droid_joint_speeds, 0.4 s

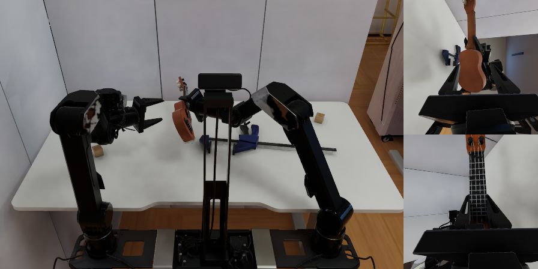R joints 47 123 -78 -33 -1 73, 404 95 154, 67 69 -26, 3 -37 -93, 32. L joints -5 90 -24 -56 -50 -76, 321 172 176, 56 -82 -13, 0 -16 99, 71. Camera -661 37 822, 80 0 -60, 0 -100 0

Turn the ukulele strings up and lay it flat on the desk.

[0.14, 0.19, -0.53, 0.78, -0.33, -0.44, 1.00, 0.04, -0.05, -0.03, 0.44, 0.58, 0.44, 0.28]
